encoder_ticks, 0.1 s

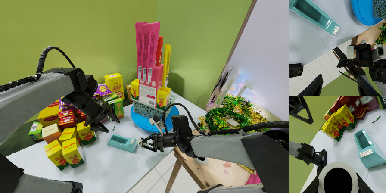R joints 17 77 22 17 -66 9, 203 -5 133, 2 97 -25, 70 -20 -69, 52. L joints -2 78 76 -86 34 -26, 216 127 226, 1 -56 -83, 40 -76 52, 58. Camera -74 -10 569, 83 1 -56, 2 -100 2
2245,2923,2298,2237,1292,2155,52,2027,2937,2909,1071,2440,1752,58

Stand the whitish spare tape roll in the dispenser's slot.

2301,3030,2326,2544,1225,2300,11,2001,2911,2842,1127,2556,1644,58
